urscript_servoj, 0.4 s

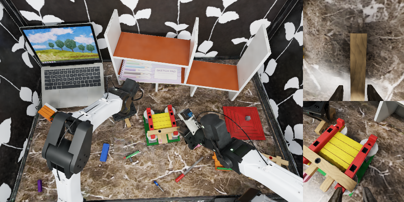R joints 33 71 35 -4 -6 -4, 285 -96 123, 58 50 -64, 64 -77 -1, 30. L joints -26 120 84 -45 -11 -46, 398 153 26, 23 9 -97, 37 -93 0, 35. Camera 22 40 818, 49 -2 -87, -3 -100 1
servoj([0.5823, 1.2381, 0.6105, -0.0719, -0.1032, -0.0693]) # right
rq_move(174) # right
servoj([-0.4452, 2.0943, 1.4668, -0.7818, -0.1907, -0.7992]) # left
rq_move(163) # left

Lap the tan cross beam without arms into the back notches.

rq_move(173) # right
servoj([-0.4445, 2.0975, 1.4563, -0.7505, -0.1959, -0.7832]) # left
rq_move(164) # left
